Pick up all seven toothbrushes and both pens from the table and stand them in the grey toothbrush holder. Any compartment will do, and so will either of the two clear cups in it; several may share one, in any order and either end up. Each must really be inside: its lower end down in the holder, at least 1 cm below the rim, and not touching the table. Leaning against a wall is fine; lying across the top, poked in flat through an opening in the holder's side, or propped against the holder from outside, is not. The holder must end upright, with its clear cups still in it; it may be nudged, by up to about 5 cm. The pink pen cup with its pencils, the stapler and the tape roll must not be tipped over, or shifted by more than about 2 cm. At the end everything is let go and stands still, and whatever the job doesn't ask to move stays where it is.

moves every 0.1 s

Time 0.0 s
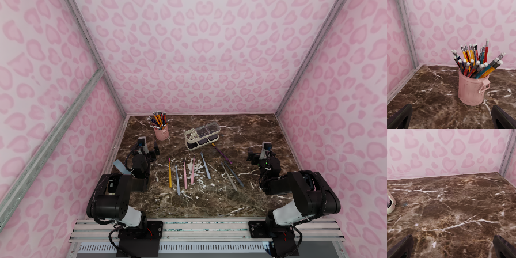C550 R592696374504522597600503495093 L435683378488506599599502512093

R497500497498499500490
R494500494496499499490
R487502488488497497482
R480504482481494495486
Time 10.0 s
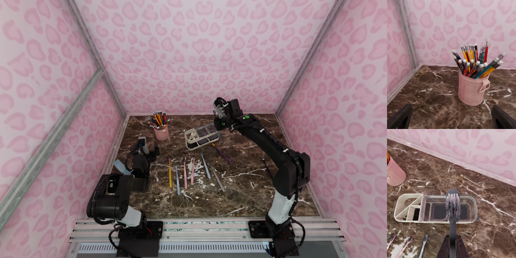C550 R531662399468567567590499545007 L435683378488506599599502512093

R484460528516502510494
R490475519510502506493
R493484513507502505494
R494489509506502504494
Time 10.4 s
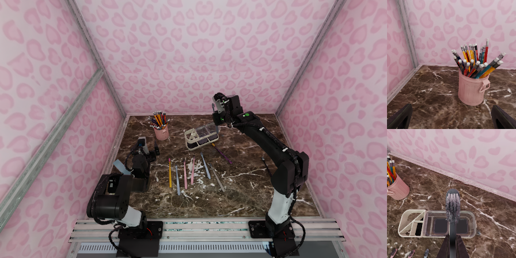C550 R529657403466561571590499544007 L435683378488506599599502512093

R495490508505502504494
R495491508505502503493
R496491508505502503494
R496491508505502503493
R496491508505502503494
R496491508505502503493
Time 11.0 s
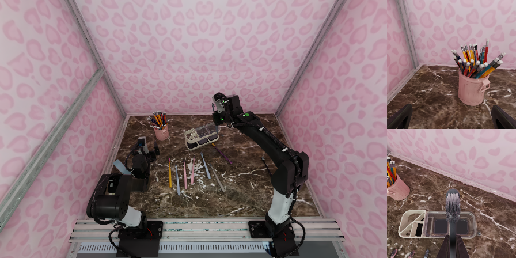C550 R529656403465560572590499544007 L435683378488506599599502512093

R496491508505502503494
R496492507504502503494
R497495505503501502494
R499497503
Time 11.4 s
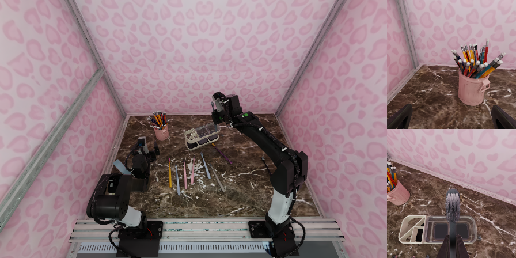C550 R528655404465557574590499543007 L435683378488506599599502512093

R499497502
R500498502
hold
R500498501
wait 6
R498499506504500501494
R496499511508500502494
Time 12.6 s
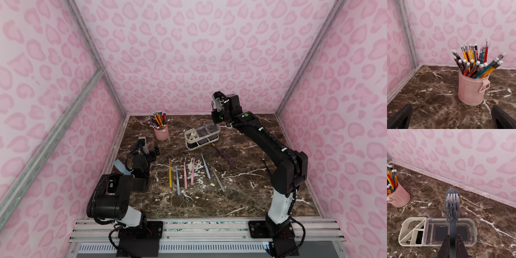C550 R527654405465555576590499543007 L435683378488506599599502512093

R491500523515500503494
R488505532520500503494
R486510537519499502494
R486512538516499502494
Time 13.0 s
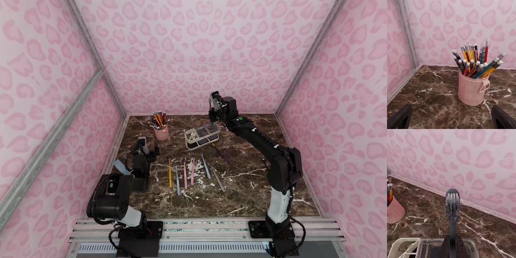C550 R524657414463542583591496542007 L435683378488506599599502512093

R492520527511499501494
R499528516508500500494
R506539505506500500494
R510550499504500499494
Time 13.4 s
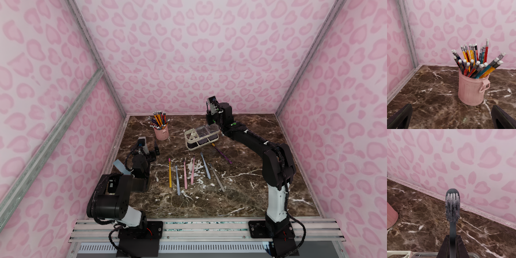C550 R521668418462537585590495543007 L435683378488506599599502512093

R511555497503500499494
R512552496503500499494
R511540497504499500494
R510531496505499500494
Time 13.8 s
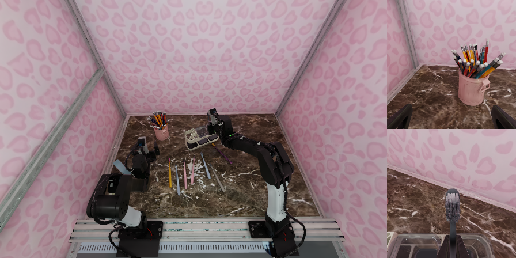C550 R524685416463538585591494542007 L435683378488506599599502512093

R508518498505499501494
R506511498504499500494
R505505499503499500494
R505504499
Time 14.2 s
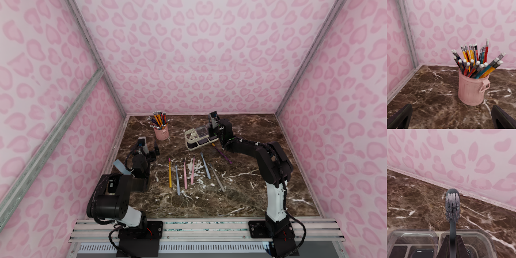C550 R525687415463534586591494541007 L435683378488506599599502512093

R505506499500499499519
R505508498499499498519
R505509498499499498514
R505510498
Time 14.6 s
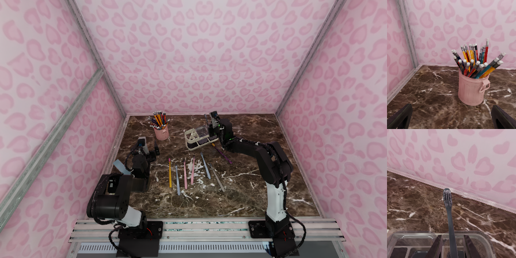C550 R525687416463533587591494541025 L435683378488506599599502512093

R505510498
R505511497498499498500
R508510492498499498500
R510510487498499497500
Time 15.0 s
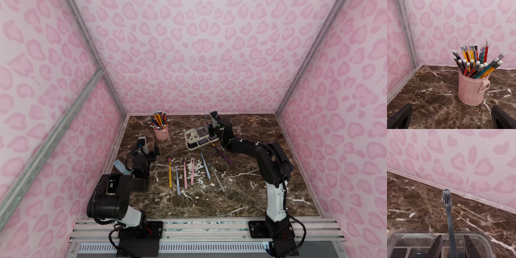C550 R525688415463533587591494541025 L435683378488506599599502512093

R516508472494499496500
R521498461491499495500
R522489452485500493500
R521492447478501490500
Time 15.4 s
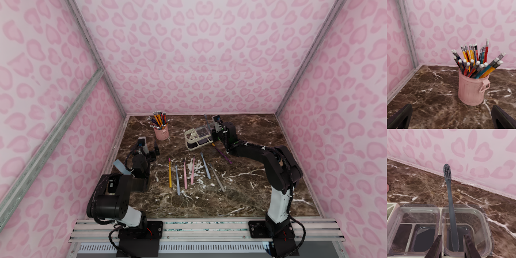C550 R530687405464542583591494542025 L435683378488506599599502512093

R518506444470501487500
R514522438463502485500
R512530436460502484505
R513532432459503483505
